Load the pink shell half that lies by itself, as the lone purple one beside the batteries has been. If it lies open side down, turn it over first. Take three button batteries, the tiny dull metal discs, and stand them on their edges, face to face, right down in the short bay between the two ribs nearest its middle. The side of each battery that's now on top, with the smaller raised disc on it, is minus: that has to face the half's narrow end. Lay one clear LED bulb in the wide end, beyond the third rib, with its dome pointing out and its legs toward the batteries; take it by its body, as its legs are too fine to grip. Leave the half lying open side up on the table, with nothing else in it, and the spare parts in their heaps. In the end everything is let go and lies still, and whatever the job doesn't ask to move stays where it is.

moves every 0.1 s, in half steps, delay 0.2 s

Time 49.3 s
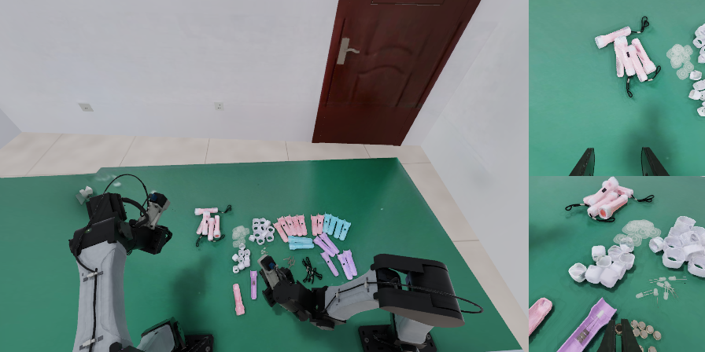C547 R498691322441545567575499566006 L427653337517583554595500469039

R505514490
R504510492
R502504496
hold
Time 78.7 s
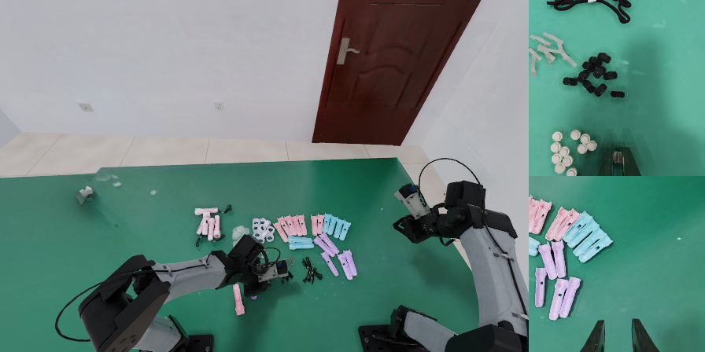C547 R602653342479583552593500538023 L505699316554584506513499401009

L506478504506500492500
L509456509513500487500
L509442509515500483500
L508442506515500485500
L477466487502494492500
L448484469492488500500
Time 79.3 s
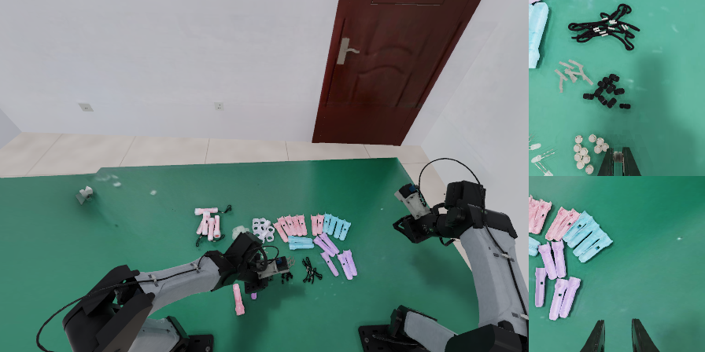C547 R602653342479583552593500538023 L507690318560579513513506401009

L429504454484484505500
L419514451478480507500
L417514453476478507500
L421512455476480505500
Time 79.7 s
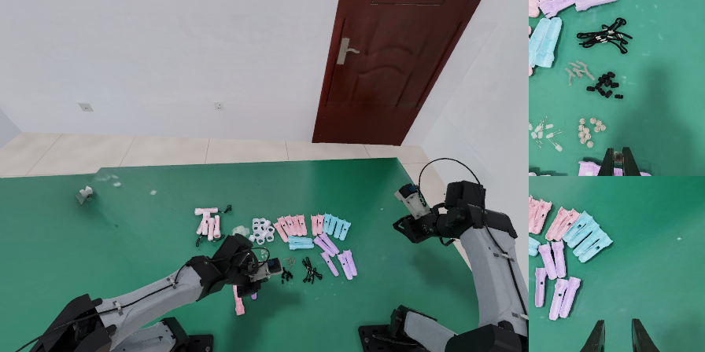C547 R602653342479583552593500538023 L501684314562577516516507402009

L427510453476482505500
L433512454474484504500
L441512456476486503500
L452514463480488501500
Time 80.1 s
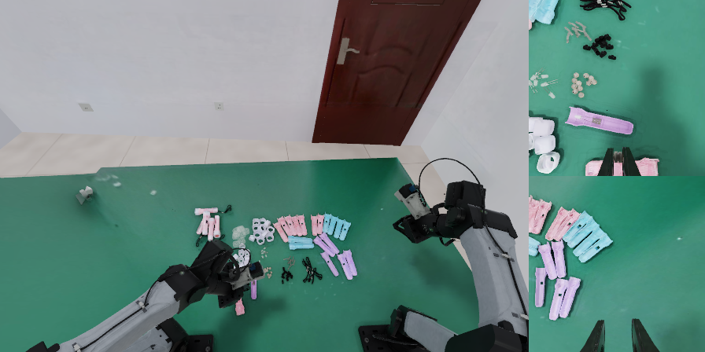C547 R602653342479583552593500538023 L487683308558580516526500403009

L474528472486496501500
L491540481488500503500
L497546486488502505500
L499546488490502505500
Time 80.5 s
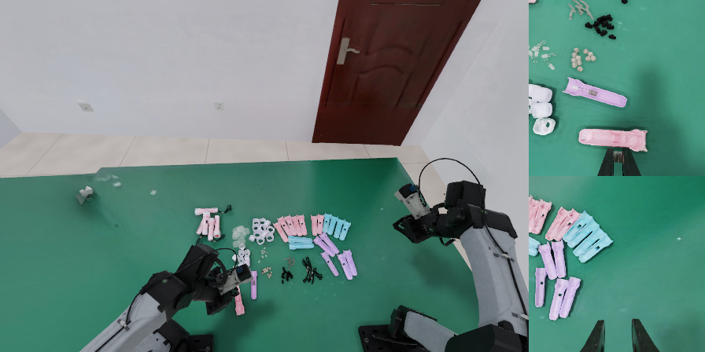C547 R602653342479583552593500538023 L481682304557581516532497405009

L497544488490502505500
L495542486490502505500
L495542486490502507500
L495542486490502507500
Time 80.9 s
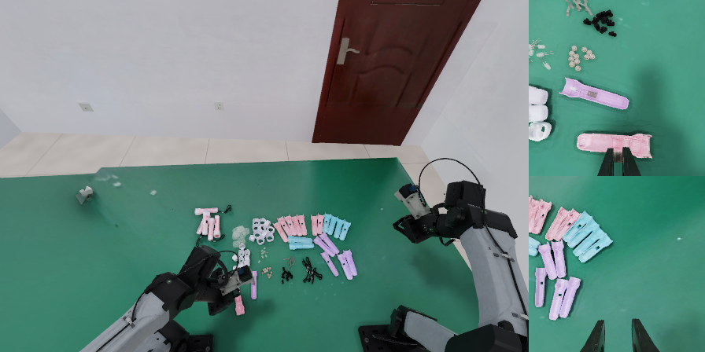C547 R602653342479583552593500538023 L482685305557580516531497405009

L495538486492502508500
L491534485492500508500
L491528487492500506500
L491526487490500505500
